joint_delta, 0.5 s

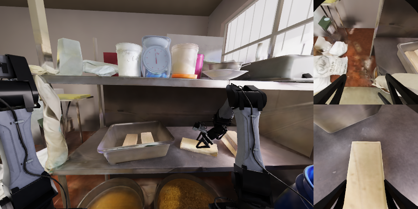R joints -19 114 69 -40 -44 -84, 380 -314 44, 29 64 -71, 91 -41 1, 76. L joints 64 91 95 -60 49 48, 273 589 312, 83 0 -56, 1 -100 1, 92. Camera -249 -4 424, 98 -5 -19, -5 -100 2

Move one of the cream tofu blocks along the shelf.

R511395420582536678498
